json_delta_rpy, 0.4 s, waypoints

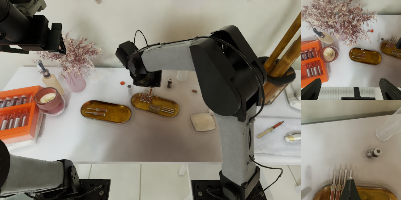R 405 -4 84, 59 -24 -78, -22 -97 13, 2. L 271 273 320, 47 1 -88, 0 -100 -1, 92. Camera -89 7 573, 62 0 -78, 1 -100 1

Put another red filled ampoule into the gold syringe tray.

{"right": {"position": {"x": -78.3, "y": 93.1, "z": 7.9}, "rotation": {"roll": -1.9, "pitch": 12.6, "yaw": 44.8}, "grip": 0.00}, "left": {"position": {"x": 0.1, "y": 0.0, "z": 0.2}}}
